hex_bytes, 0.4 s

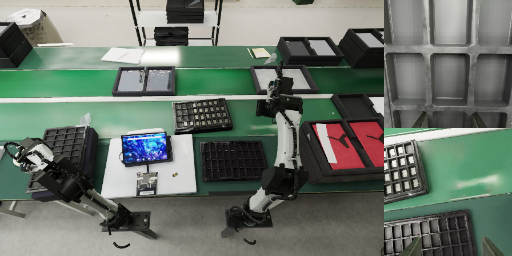R 333 683 550, 6 83 55, 99 0 -12, 60. L -625 893 330, -25 97 -5, -14 1 99, 40. Camera 990, 1 83 55, 100 -1 0

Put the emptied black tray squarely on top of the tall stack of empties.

8028007FD8008008005B470C7667CE81980A7CBBB0
